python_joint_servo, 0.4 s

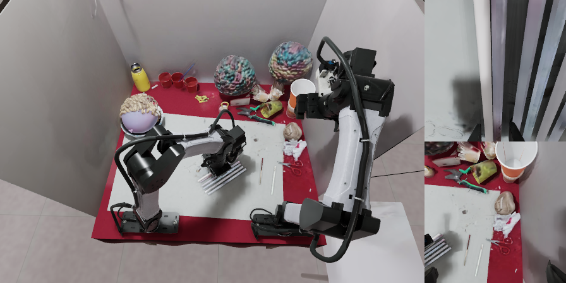R joints -13 77 99 -85 -6 -12, 270 -274 319, 48 0 -88, 1 -100 0, 92. L joints -49 106 64 -52 0 5, 194 8 18, -5 6 -100, -81 -59 0, 23. Camera -129 0 877, 47 2 -89, 2 -100 -1
right.servo_j([-0.221, 1.335, 1.736, -1.488, -0.097, -0.201])
right.gripper.move(0.092)
left.servo_j([-0.858, 1.858, 1.114, -0.916, 0.006, 0.089])
left.gripper.move(0.023)

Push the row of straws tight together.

left.servo_j([-0.924, 1.799, 1.201, -0.991, 0.006, 0.024])
left.gripper.move(0.060)
